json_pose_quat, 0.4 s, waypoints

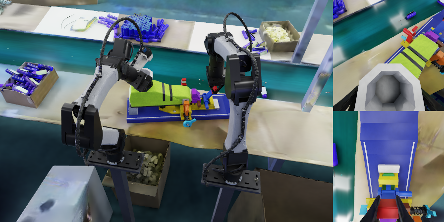R 330 -120 118, 3 -6 -100, -97 -25 -2, 26. L 253 163 194, 60 -29 -74, -50 -87 -6, 84. Camera -579 -89 970, 66 12 -74, 19 -98 0
{"right": {"position": [0.330, -0.120, 0.118], "rotation": [0.014, 0.789, -0.614, 0.031], "gripper": 0.026}, "left": {"position": [0.253, 0.163, 0.194], "rotation": [0.065, 0.898, -0.251, 0.355], "gripper": 0.084}}

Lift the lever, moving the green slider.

{"right": {"rotation": [0.015, 0.789, -0.614, 0.033], "gripper": 0.039}, "left": {"rotation": [0.065, 0.898, -0.251, 0.356], "gripper": 0.085}}
